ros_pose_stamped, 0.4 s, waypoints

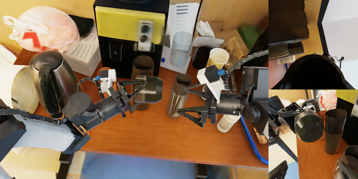R 253 -160 223, 32 89 -32, 91 -38 -16, 92. L 285 -37 230, 47 -87 15, -19 7 98, 75. Camera -84 -3 735, 59 -2 -81, -1 -100 1
right_pose: {position: {x: 0.2533, y: -0.1600, z: 0.2229}, orientation: {x: -0.701, y: -0.408, z: -0.449, w: 0.375}}
right_gripper: {position: 0.0923}
left_pose: {position: {x: 0.2848, y: -0.0367, z: 0.2295}, orientation: {x: 0.640, y: 0.116, z: 0.233, w: 0.723}}
left_gripper: {position: 0.0748}

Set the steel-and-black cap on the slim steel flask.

right_pose: {position: {x: 0.2586, y: -0.1228, z: 0.2624}, orientation: {x: -0.504, y: -0.542, z: -0.569, w: 0.358}}
right_gripper: {position: 0.0932}
left_pose: {position: {x: 0.2759, y: -0.0339, z: 0.2495}, orientation: {x: 0.618, y: 0.092, z: 0.235, w: 0.745}}
left_gripper: {position: 0.0342}
